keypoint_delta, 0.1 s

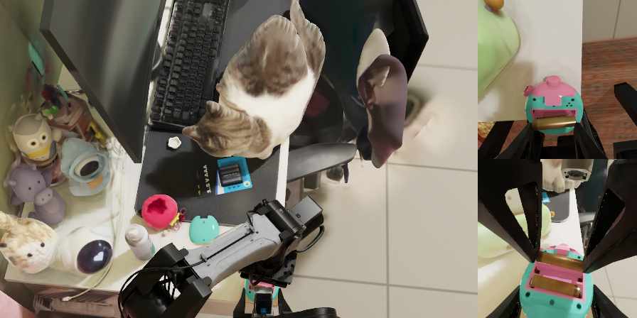R 47 1206 280, 1 30 95, 100 0 -1, 69. L 50 1167 305, -5 99 -10, 97 3 -23, 44. Camera 1219, 0 90 44, 100 0 0

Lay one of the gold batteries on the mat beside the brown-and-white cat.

R500500500505500500494500500 L488478512502498497509501489
